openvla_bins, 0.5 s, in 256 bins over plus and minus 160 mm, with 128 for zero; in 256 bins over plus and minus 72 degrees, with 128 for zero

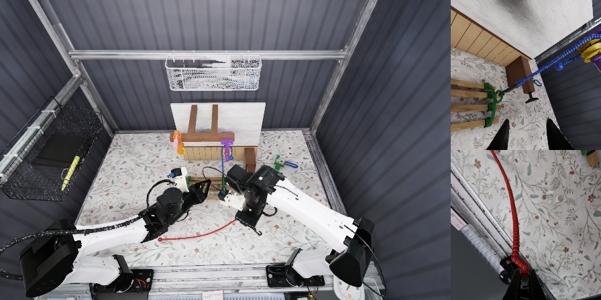R 72 240 713, -10 67 74, 51 -60 61, 8. L -77 128 800, 56 -46 69, 62 -31 -72, 35. Camera 891, 0 -64 -77

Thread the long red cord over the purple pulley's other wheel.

140 86 110 128 124 182 0 150 91 94 119 147 75 100
